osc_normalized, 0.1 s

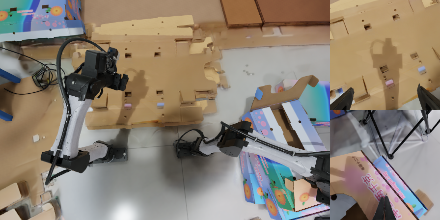R -247 -620 330, -35 -59 -73, -86 51 0, 0. L 278 121 333, 58 -25 -78, -39 -92 1, 90. Camera -151 -29 1017, 36 -6 -93, -8 -100 3

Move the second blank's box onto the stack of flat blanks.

[0.001, -0.002, -0.002, 0.000, 0.000, 0.000, 1.00, 0.000, 0.000, 0.000, 0.000, 0.000, 0.000, -1.00]
